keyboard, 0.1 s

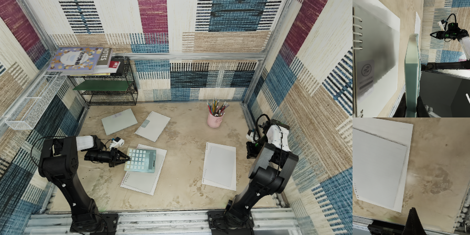R 368 802 387, -21 98 0, 98 21 -6, 0. L -249 804 375, 96 27 0, 27 -96 2, 12. Camera 905, 0 78 63, 100 0 0

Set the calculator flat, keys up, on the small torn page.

L> d10 r1 w2 x12
